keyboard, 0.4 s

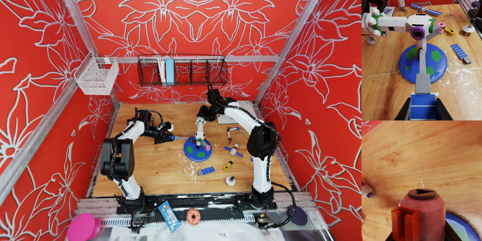R 135 707 618, -42 84 35, 87 48 -10, 48. L -50 708 461, 85 52 5, 3 6 -100, 31. Camera 863, 0 77 64, 100 -1 0

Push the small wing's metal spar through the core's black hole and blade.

R> x44 L> d11 r11 w47 e3 x31
